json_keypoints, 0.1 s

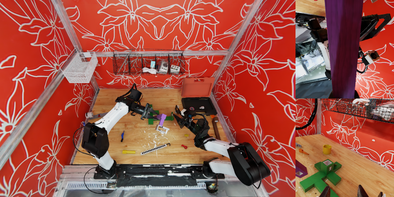R 318 -131 189, 77 64 -2, 63 -76 16, 34. L 251 10 260, -28 -92 -26, 82 -38 43, 22. Camera -138 59 881, 65 1 -76, 0 -100 -1
{"right": {"points": [226.0, -208.0, 190.7, 301.4, -111.1, 184.3, 335.3, -151.7, 193.1]}, "left": {"points": [284.7, 120.6, 291.2, 267.7, 2.1, 268.7, 233.4, 17.9, 250.6]}}

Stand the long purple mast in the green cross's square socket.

{"right": {"points": [203.7, -186.1, 221.9, 249.2, -72.6, 232.5, 289.4, -102.3, 248.7]}, "left": {"points": [284.7, 120.7, 291.0, 258.7, 6.3, 264.0, 242.4, 13.8, 255.3]}}
